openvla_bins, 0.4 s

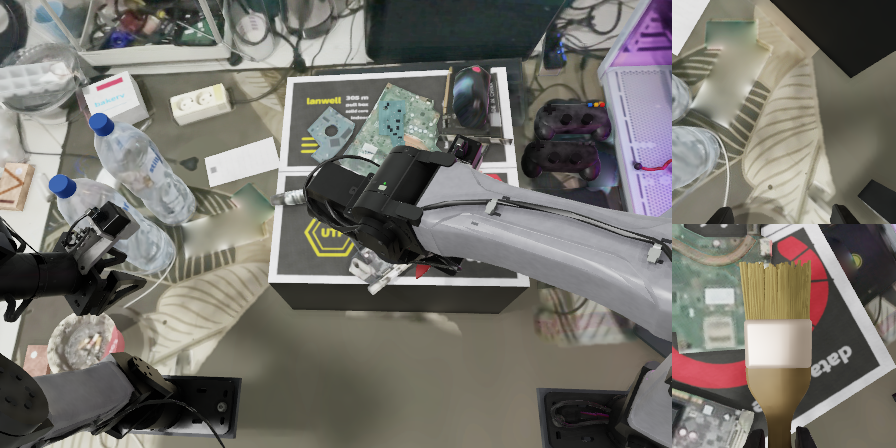R 138 8 625, 42 -1 91, 83 42 -37, 18. L -310 69 715, 49 3 87, 66 64 -39, 54. Camera 701, -10 -36 -93

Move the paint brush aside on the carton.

156 121 143 116 101 131 40 162 100 115 131 133 160 131
